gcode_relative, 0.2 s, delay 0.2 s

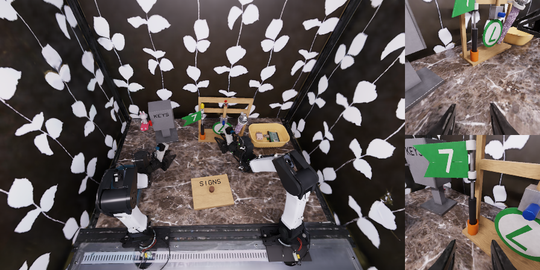R 457 -36 156, 77 62 -13, 63 -78 0, 41. L 378 226 108, 74 -63 -25, -65 -76 0, 43. Camera -131 74 873, 64 -2 -77, -1 -100 1

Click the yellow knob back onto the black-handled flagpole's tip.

T1 G91 G1 X-0.4 Y-0.1 Z1.0 A0.0 B0.0 C0.0 S42.4
T2 G91 G1 X0.0 Y0.0 Z0.0 A0.0 B0.0 C0.0 S43.9
